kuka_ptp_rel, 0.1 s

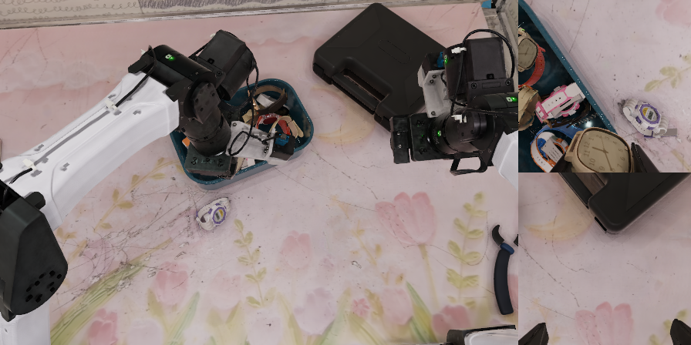R joints 2 80 63 -48 0 0, 328 -291 153, 41 2 -91, 4 -100 0, 88. L joints -39 118 105 -68 6 63, 324 18 129, 4 -18 -98, -97 22 -8, 37. Camera -20 -24 813, 42 -1 -91, -6 -100 -2

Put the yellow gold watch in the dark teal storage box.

R: GRIP(89.2)
L: PTP_REL {A1 1.01, A2 3.70, A3 5.32, A4 -1.40, A5 0.13, A6 -0.58}
L: GRIP(32.3)
